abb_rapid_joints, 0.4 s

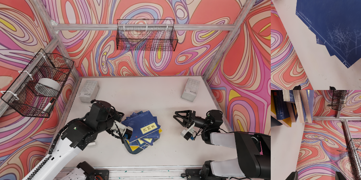R joints -6 85 17 59 -73 -99, 283 -176 158, 40 92 -5, 1 5 100, 45. L joints -33 55 54 -42 4 94, 239 138 227, 57 -46 -68, -53 43 -73, 34. Camera -51 66 798, 64 -1 -77, -1 -100 0
T_ROB_R: MoveAbsJ [-6.4,84.9,17.0,58.9,-72.9,-99.3], vmax, fine, tool0;
T_ROB_R: g_MoveTo 44.5;
T_ROB_L: MoveAbsJ [-33.2,55.2,54.1,-42.2,4.0,94.4], vmax, fine, tool0;
T_ROB_L: g_MoveTo 34.2;

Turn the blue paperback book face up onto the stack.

T_ROB_L: MoveAbsJ [-28.2,59.9,53.9,-40.1,10.2,99.6], vmax, fine, tool0;
T_ROB_L: g_MoveTo 33.1;
